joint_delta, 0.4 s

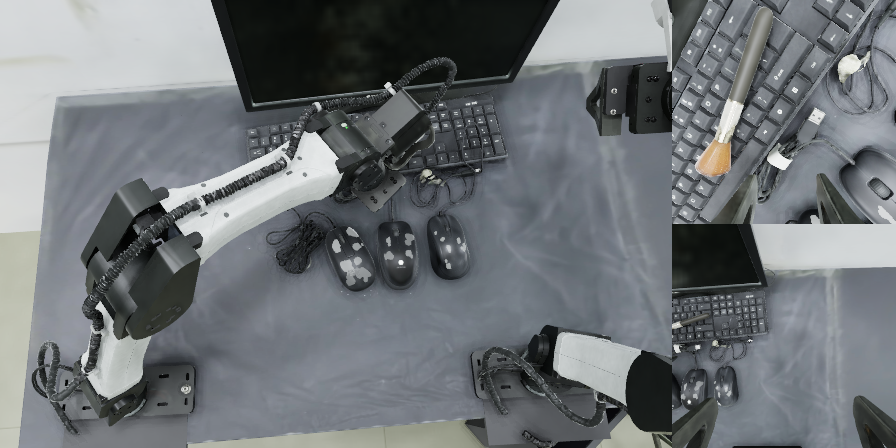R joints -13 77 99 -83 -6 -12, 280 -354 309, 49 -1 -87, 1 -100 1, 94. L joints -54 122 99 -49 -7 -4, 301 -72 71, 28 -19 -94, -75 -66 -9, 42. Camera -16 -2 821, 31 -1 -95, -5 -100 0

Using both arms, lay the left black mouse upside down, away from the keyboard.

L480483547387491236511
